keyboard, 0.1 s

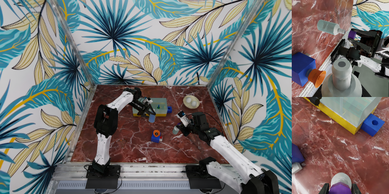R 233 759 361, -44 72 53, 77 1 64, 30. L 53 718 413, 83 40 -38, 45 -90 2, 40. Camera 889, 1 78 62, 100 -1 0

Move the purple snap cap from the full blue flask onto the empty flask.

R> x10 L> d2 r1 w2 k2 q1 j1 x11
